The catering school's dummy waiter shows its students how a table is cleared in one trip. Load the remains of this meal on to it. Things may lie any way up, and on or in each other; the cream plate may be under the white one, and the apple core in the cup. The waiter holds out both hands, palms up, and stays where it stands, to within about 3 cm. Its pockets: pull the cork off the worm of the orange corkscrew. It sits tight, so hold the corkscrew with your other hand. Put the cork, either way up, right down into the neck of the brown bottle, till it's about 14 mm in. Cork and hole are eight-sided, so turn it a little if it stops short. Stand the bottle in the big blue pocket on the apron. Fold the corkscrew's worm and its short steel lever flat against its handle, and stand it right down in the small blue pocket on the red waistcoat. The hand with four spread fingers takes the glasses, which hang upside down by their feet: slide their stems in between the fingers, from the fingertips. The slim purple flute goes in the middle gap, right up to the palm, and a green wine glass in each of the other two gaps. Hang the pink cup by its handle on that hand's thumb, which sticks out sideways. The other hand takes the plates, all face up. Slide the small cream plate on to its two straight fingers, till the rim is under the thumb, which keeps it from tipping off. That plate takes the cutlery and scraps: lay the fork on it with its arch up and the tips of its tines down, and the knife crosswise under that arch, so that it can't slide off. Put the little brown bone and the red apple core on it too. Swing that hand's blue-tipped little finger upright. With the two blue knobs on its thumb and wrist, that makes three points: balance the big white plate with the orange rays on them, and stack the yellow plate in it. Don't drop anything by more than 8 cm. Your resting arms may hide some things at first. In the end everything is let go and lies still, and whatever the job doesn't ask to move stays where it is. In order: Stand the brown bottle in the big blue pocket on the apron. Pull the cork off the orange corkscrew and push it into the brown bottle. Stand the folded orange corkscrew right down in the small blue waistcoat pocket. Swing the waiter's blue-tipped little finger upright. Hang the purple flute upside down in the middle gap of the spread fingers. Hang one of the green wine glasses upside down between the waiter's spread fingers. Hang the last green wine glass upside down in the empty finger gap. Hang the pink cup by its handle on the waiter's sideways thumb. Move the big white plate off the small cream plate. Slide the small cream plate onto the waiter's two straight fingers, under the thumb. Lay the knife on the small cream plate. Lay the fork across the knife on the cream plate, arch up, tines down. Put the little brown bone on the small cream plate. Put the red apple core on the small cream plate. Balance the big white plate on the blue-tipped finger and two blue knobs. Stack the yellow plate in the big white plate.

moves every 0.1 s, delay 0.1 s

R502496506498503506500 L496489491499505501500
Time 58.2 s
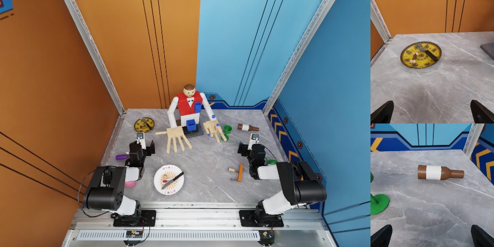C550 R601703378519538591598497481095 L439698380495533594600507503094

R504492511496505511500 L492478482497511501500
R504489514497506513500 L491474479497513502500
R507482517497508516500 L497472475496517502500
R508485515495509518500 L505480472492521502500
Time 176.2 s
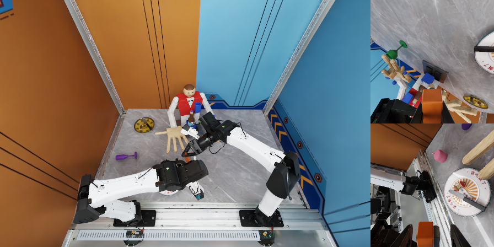C550 R501664337420554473532576557046 L510668327528575559416549478018

R500500500500500500460
R500500500500500500460
R500500500500500500475
R501502501501500499478
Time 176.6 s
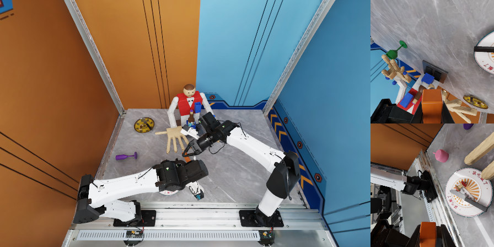C550 R500664337420553472531576557023 L510668327528575559416549478018

R501502501501500499478
R501501501501500499478
R501502501
R501502501
R501502501
R501502501
R501501501
hold
R501501501
R501501501
R501501501
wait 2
L500500500500500500524
L500500500500500500524
L500500500500500500520
R499494499499500503490 L501502499
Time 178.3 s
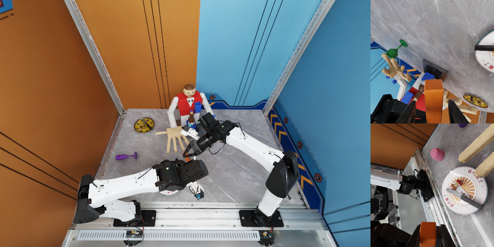C550 R501666337422557473534574558023 L510668327528575560416549478041

R498489498499500504490 L501503498
R498489498499500505490 L501503498
R498489498499500505490 L497493491
R498489498499500504490 L493484483
R497489497499499504490 L490476476
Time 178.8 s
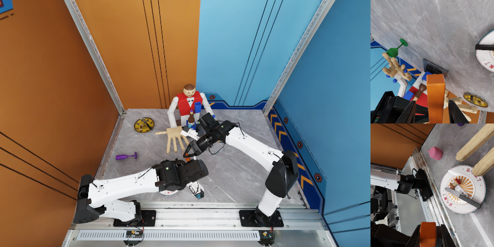C550 R501667337423557473535574558023 L510667327528574560416550478041

R497489497499499505490 L486475473
R500479513506504506490 L471477484495495497500
R502469528513508507490 L459480494492490493500
R503462538519511508490 L452484502490487490500
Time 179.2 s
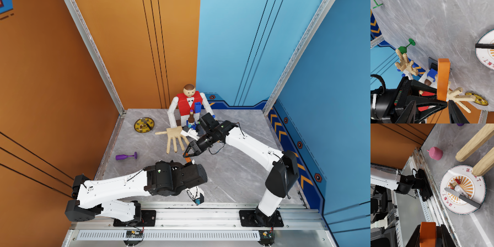C550 R501667338423558474535573558023 L507656320533573560419555478041

R504455545523513509490 L455487503488487488500
R503458535519511509490 L470497500489491492500
R504456534520511509490 L475502499488492492500
R504453536522512509490 L476504499487492490500
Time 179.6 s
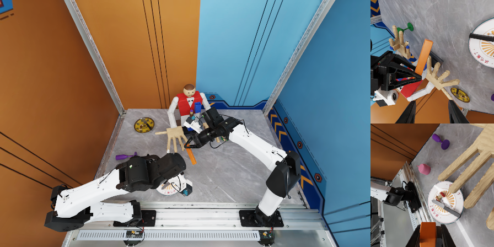C550 R503663350420560491541564565023 L493649323534572561432564463041

R504456530519511509490 L480504499489493492500
R505453534521512509490 L479504498489493490500
R506450537522514509490 L480507498487492489500
R505454531519511509490 L485509498488494492500
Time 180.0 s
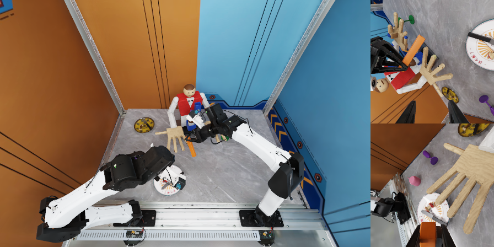C550 R505659358420559508547554570023 L485646326536571560446568452041

R506451535521513509490 L485510496488494491500
R508447538523514510490 L485512495487494489500
R506450531521512510490 L489513497488495492500
R508445535523514510490 L489512496488494490500
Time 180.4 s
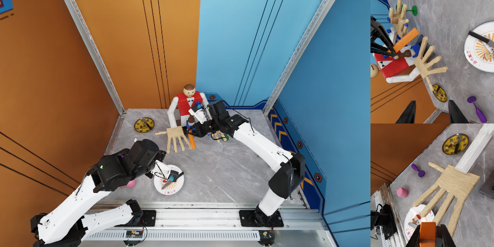C550 R507655368422558524554544571023 L476645328537571560461571441041

R509442538525515510490 L491512496487494488500
R508447530521512510490 L493512497489495490500
R511444534523514511490 L493512497489495488500
R512441537525516511490 L495511497488495486500
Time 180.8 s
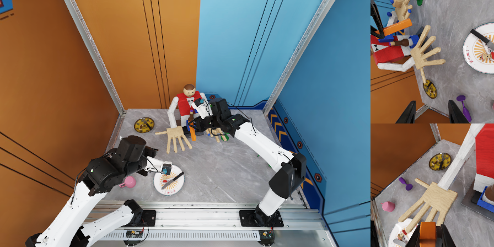C550 R509651377425553541562534571023 L470645329537570561476571433041

R514438542528518511490 L490511502487491483500
R517438544529519511490 L492510503488492481500
R519439545529520510490 L495510503488493479500
R520442544530521510490 L498510505489494477500
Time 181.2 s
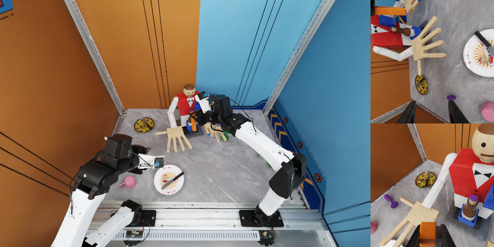C550 R512643388431542560571523566023 L462645331537568563498568427041

R519446543529521510490 L499508508491495476500
R519451542529521509490 L499506510492495475500
R519458541527521509490 L498504512493496474500
R520463539527522508490 L497504514494496474500
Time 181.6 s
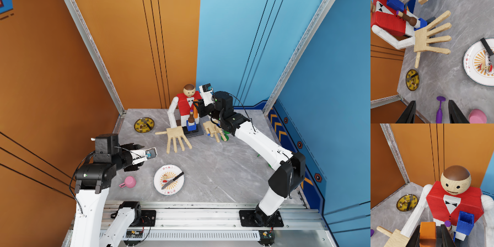C550 R516633399443524579582511556023 L456647334540565565523561425041

R520465535527522509490 L495506515494496473500
R520464530528522509490 L495506515495496472500
R517465523528522510490 L493504515496496472500
R515466517529522511490 L492503514497496471500
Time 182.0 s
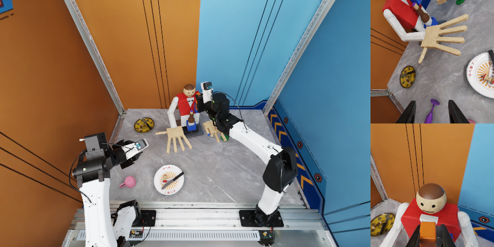C550 R521631410460507591591501540023 L450648339544559568545551427041

R511482514524517511490 L490503513498496471500
R507495510519511510490 L490504511499497471500
R507496505514506509490 L497503507500500477500
R507488501512504509490 L496502506501499476500
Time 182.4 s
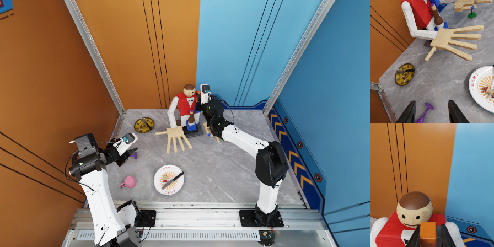C550 R522634416474492596596497526023 L443650343547551572563537432041

R506483497509502508490 L494502505501498475500
R505483497508501507490 L495502504501499478500
R505483496507501507490 L496504504501499478500
R504484496507500507490 L498503502501500479500
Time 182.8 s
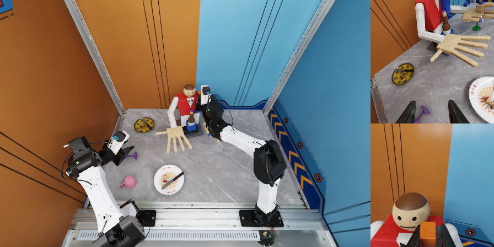C550 R523634417476488596597498524023 L438651345550543575573526437041

R504485496506500506490 L496503501501499479500
R504486497506500506490 L499502501501500482500
R504486497506500506490 L501503500502501482500
R504486496506500506490 L501503499502500482500
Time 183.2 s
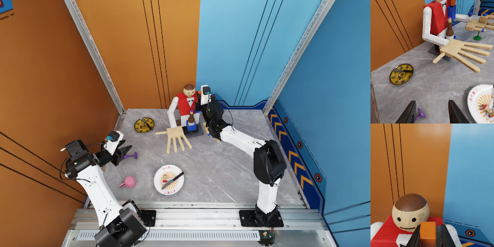C550 R523634417476488596597498524023 L435652346551537578578517440041

R503486496506500506490 L499503498502500482500
R503486496506500506490 L498503498502499482500
R504486497506500506490 L500502498502500483500
R503486497506500506490 L503502499501502486500
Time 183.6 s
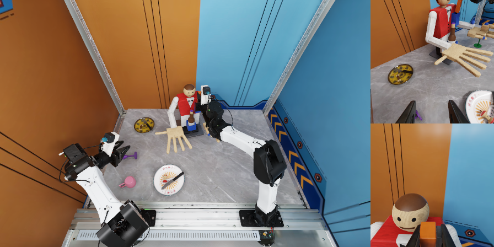C550 R523634417476488596597497524023 L433653346551531580582509444041

R503486497506500506490 L505500499502503489500
R503486496506500507490 L506500499502503490500
R504486497506500507490 L505500499501503491500
R503486496505500507490 L505501498501503491500
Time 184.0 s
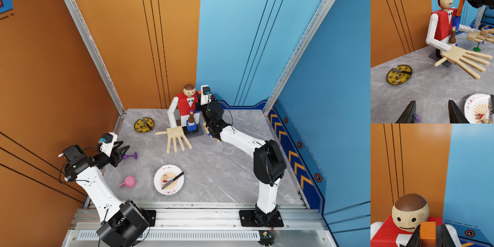C550 R523634417476487596597497524023 L433653346552529581583506444041

R503487497505500506490 L506501498501503492500
R503487497505500506490 L506501498501503492500
R503487497505500506490 L506501498501503492500
R503487497505500506490 L506501498501503492500
R503487497505500506490 L506501498501503492500
R503487497505500506490 L506501498501503492500
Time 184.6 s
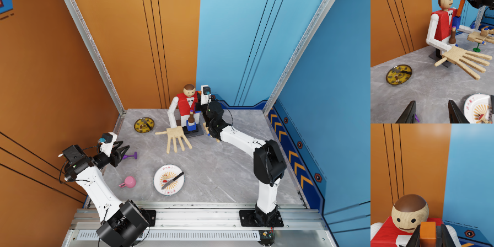C550 R523633417477487596597498523023 L432653346552529581583506445041

R502489497504499505490 L506501498501503492500
R502492497503499504490 L505501498501502493500
R502494498502499503490 L504501499501502495500
R501494498502499503490 L503500499501501497500
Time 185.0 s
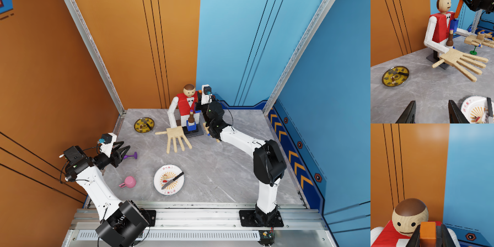C550 R523632416477484596597499523023 L433653346554526580582502443041

R500493498502499503490 L502499499
R500493498502499503490
R501494498502499502490
R501494498
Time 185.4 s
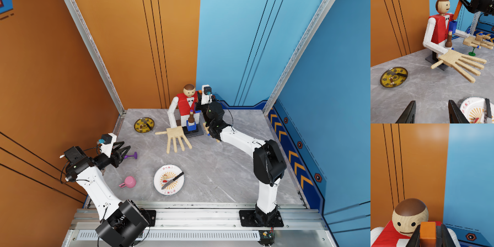C550 R523632416477483596597500523023 L434653345555525580582501443041

R501494498
R500495498
R500495498
R500495498
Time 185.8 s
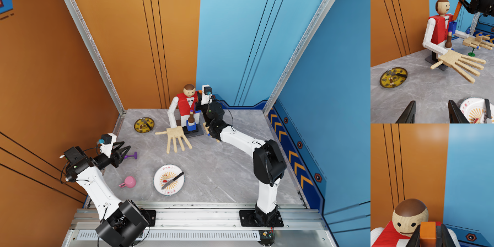C550 R523632416477483596597500523023 L434653345556524580582501443041

R500495498
R500495498
R500495498
R499497501499500502490
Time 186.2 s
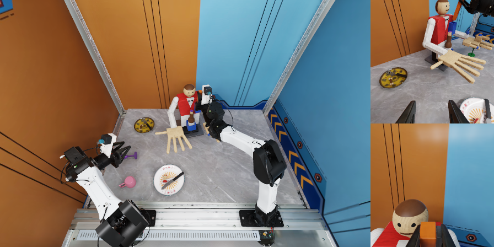C550 R524631416477482596597500523023 L434653345556524580582501443041

R498499503497500501490
R498500505496500501490
R497501507495500500490
R497500509494500500490
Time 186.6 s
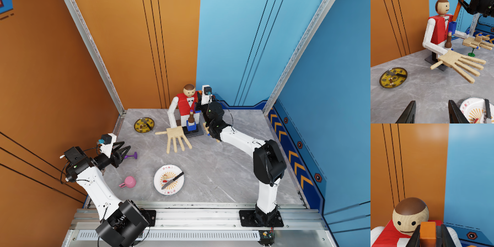C550 R523632416477484596597501524023 L434653345556524580582501443041

R496501509494500500490
R497504507495500500490
R497507505497500500490
R498508504
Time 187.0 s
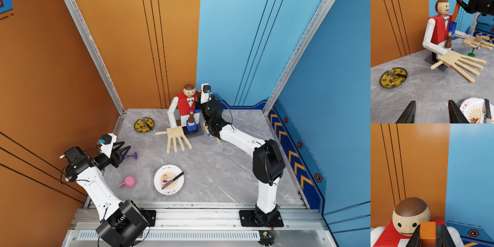C550 R522633418477488597597502524023 L434653345556524580582501443041

R498508503
R499509502
R499509502
R499511503497500500490
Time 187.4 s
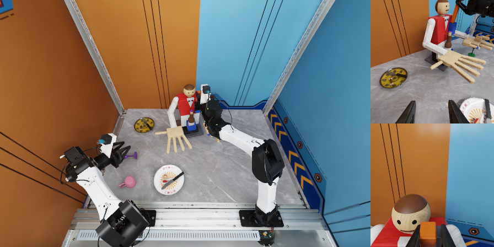C550 R522635418477489597597502524023 L434653345556524580582501443041

R498513505495500499490
R498514505494500499490
R496516507491500498490
R495519509489500497490
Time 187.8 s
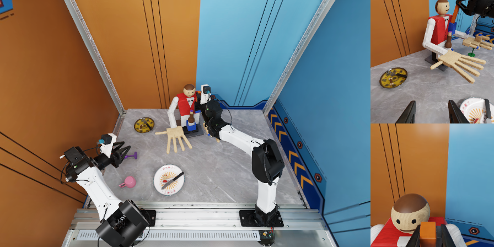C550 R522635418477489597597503523023 L434653345556524580582501443041

R495520510488500496490
R495522510487499496490
R495524510486499496490
R494526509486499495490
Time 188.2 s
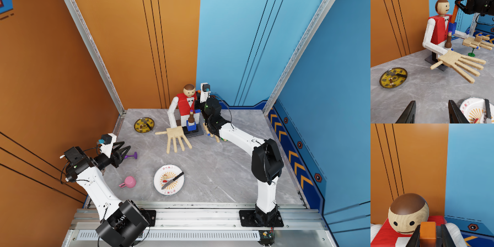C550 R522635420478495597597504522023 L434653345556524580582501443041

R494528508487499495490
R494530507488498495490
R495526506490498496490
R496517504493498498490
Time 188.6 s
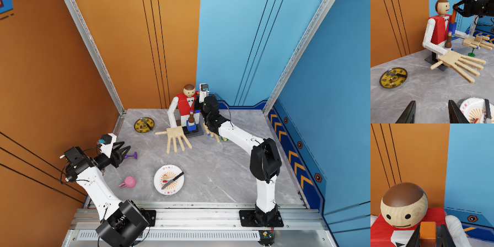C550 R522641422478505597598503522023 L434653345556524580582501443041

R496511503495499499490
R497510503496499500490
R496512502496499499490
R497514502497499499490
